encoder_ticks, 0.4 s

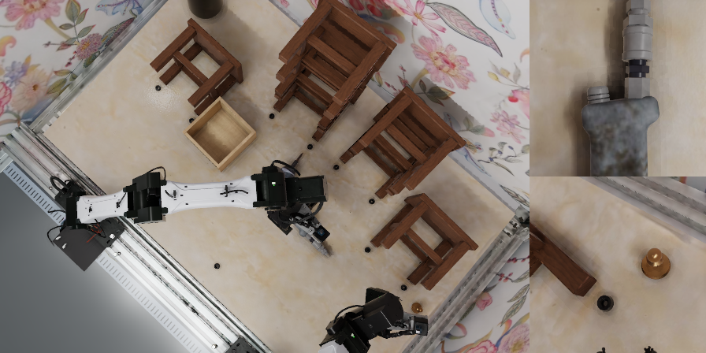R joints -10 87 43 -5 19 39, 358 -427 73, 54 -43 -72, -77 -61 -21, 24. L joints -44 143 134 -65 18 46, 361 -113 72, -1 -41 -91, -100 3 0, 66. Camera 277 -71 1146, 10 8 -99, 67 -74 0
1930,3041,2534,1988,2262,2490,24,1551,3672,3575,1313,2252,2566,66

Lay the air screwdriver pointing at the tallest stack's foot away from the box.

done
